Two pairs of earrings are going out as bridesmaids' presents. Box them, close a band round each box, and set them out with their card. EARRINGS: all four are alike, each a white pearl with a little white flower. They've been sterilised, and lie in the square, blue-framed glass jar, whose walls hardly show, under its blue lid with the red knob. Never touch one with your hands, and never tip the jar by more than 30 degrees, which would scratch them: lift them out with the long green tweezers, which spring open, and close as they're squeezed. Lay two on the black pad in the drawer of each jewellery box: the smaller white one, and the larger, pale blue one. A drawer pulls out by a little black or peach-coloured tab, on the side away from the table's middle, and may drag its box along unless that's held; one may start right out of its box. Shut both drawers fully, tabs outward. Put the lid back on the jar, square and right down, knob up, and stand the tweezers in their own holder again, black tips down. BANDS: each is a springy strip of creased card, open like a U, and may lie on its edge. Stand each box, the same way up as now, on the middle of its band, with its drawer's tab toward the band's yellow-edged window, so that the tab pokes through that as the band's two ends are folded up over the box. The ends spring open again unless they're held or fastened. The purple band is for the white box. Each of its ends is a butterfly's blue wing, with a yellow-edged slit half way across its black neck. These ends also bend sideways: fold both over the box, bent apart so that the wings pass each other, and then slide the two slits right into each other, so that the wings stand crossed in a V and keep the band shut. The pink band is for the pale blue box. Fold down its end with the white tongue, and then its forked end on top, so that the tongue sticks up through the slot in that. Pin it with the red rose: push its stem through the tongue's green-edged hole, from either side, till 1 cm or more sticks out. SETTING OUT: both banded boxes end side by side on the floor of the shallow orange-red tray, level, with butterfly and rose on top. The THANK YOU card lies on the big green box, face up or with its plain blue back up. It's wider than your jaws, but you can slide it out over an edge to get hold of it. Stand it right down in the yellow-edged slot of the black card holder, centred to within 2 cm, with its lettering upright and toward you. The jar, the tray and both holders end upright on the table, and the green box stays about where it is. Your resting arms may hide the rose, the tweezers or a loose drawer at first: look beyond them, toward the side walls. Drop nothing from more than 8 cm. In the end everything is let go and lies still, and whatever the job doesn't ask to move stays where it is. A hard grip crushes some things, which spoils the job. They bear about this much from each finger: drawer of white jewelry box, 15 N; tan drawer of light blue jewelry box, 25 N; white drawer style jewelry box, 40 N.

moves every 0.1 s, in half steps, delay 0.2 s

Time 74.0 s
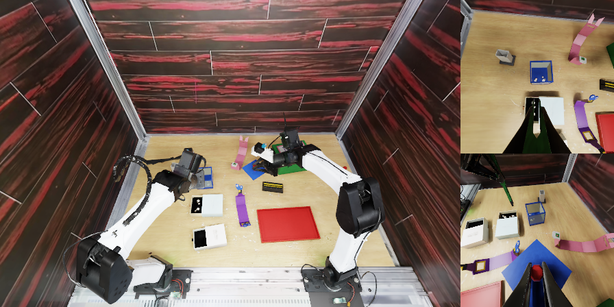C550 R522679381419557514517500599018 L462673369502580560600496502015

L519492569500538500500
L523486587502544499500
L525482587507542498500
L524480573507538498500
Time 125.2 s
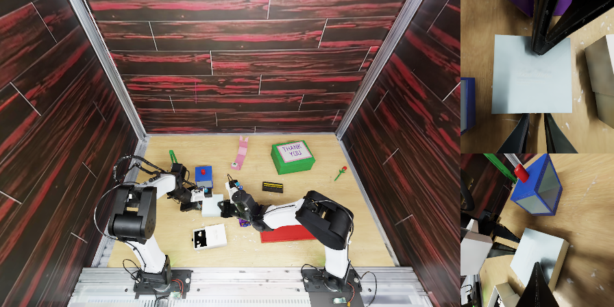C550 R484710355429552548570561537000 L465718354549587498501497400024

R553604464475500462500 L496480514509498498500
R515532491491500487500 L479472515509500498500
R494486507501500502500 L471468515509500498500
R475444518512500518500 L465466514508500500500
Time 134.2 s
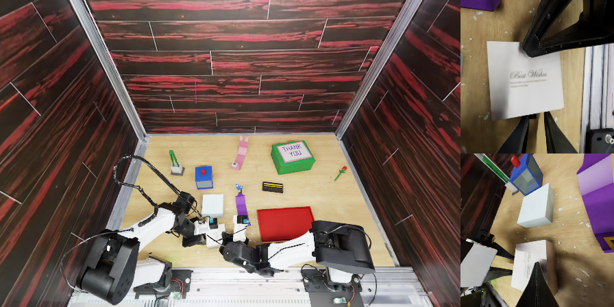C550 R489710323448552568579560515000 L472718318548587488509482402024

R539578477488492468500 L493502513
R504522493496496491500 L480498511506502500500
R486490498500498506500 L476494506505504495500
R468460504503500519500 L477488502504504493500
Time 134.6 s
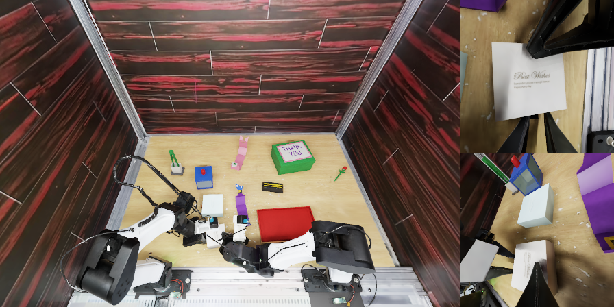C550 R489710323448552568579560515000 L471718319548587489510483402024

R475458502503500513500 L488488499504506493500
R481454501502500509500 L499490498504508493500
R487450501 L506492502504506493500
R492450500 L507492504504504493500
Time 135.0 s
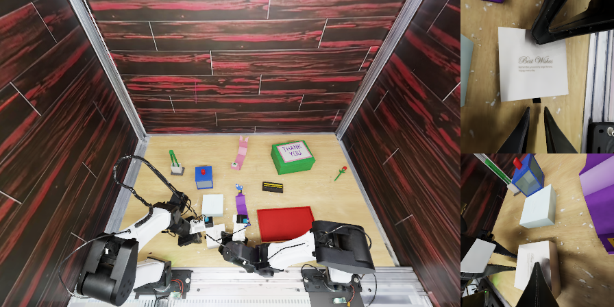C550 R488707324446550568577562515000 L467718318548587489509483402024

R494466500 L507492506504502493500
R494480498 L508492508504502493500
R499506498501500496500 L508494508504502493500
R499522498499498496500 L508494508504502493500
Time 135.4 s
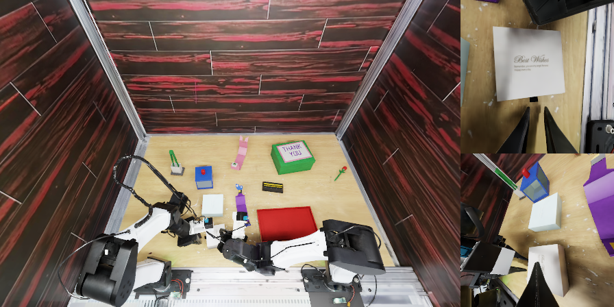C550 R488702324446549568576563515000 L467718318548587489508483402024

R497520497 L508494508504502493500
R497518497 L508494508502502492500
R497518497 L508494508502502492500
R497518497 L508494508502500492500
R497518497 L508494508502500492500
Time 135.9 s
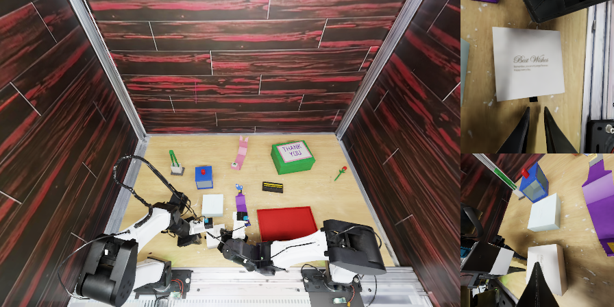C550 R488702324446549568577563515000 L467717318548587489508483402024

R497520497 L508494508502500492500
R497518497 L508494508504500493500
R499512498 L508494508504500493500
R499506498 L506494508504500493500
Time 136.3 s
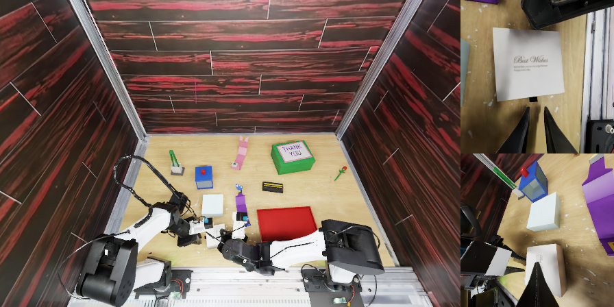C550 R488704324447550568577562515000 L467717318548587489508483402024

R499506498 L506494508504500493500
R499506498 L506494508502500492500
R499506498 L508496508502502494500
R499506496 L508496508502502494500
R499506496 L509496506502502494500
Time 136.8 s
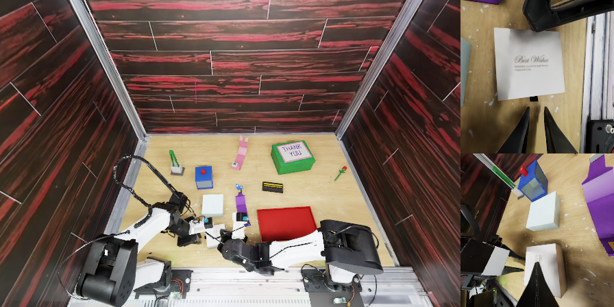C550 R488704324446550568577562515000 L467717318549587489508483402024

R499506498 L509496506502502494500
R499506498 L509496506502502494500
R499506498 L509496506502502494500
R499506498 L509496506502502494500
R502472499 L504484507503502495500
R506438500499498502500 L498472506503502495500
R534406505499496498500 L495462505
R552378514498494493500 L492458500
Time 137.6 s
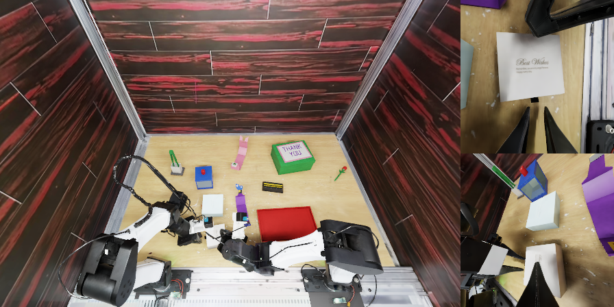C550 R489702323447551568578561515000 L467715320550586490507484402024

R572372519495490486500 L501456496502500501505
R589386525496490476500 L508456492502498501505
R607418524492486467500 L517460492501496502511
R621442519490484458500 L520464495501494502508
